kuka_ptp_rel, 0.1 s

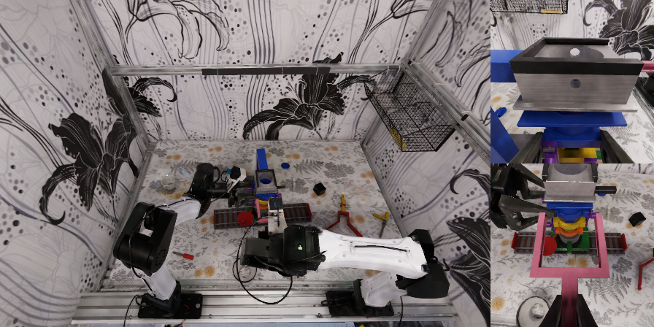R joints 83 90 86 -76 44 74, 156 -21 251, 71 4 -70, 7 -100 1, 15. L joints -18 98 48 33 65 13, 324 32 202, 9 -98 -15, -100 -9 2, 54. Camera -129 58 897, 64 0 -77, -1 -100 -1

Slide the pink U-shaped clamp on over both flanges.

R: GRIP(0.0)
L: PTP_REL {A1 0.05, A2 -0.10, A3 -0.05, A4 -0.11, A5 0.01, A6 0.06}
L: GRIP(13.8)
